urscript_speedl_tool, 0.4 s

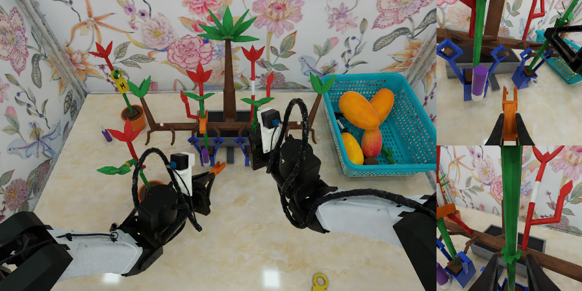R 63 531 433, -37 12 92, 93 -2 37, 26. L -56 597 343, 53 25 81, 83 -32 -44, 13. Camera 710, -4 80 59, 100 5 0

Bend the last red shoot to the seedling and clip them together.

speedl(in_tool([-0.092, -0.011, -0.117, 0.41, -0.61, 0.13]), a=5) # right
rq_move(182) # right
speedl(in_tool([0.069, 0.022, -0.010, 0.68, 0.33, 0.41]), a=5) # left
rq_move(255) # left
